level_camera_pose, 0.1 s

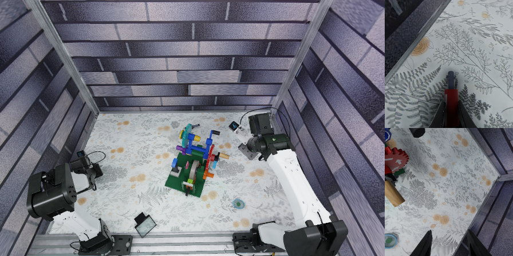R 234 646 435, 2 83 55, 70 -41 59, 46. L -518 889 445, -34 70 63, 89 1 47, 16. Camera 903, 0 78 63, 100 0 0
R558662359502583555570459559046 L370722361466570563589501547016

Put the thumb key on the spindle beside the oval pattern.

R558662359502583555570459559047 L372720360468573561589501546000
